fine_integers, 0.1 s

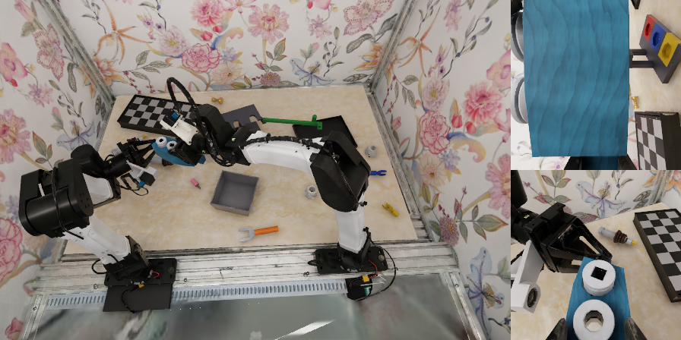R 300 181 219, 34 83 -45, 91 -40 -4, 44. L 343 266 171, 60 -80 -4, -3 3 -100, 24. Camera -183 -39 834, 53 0 -85, -5 -100 -3
29965,18138,21851,-19072,-12044,-11394,4366,34256,26638,17100,-6426,18861,-18206,2440

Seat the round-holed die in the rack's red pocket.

30169,18852,21936,-18995,-12085,-11372,3672,34268,26647,17097,-6409,18863,-18200,0
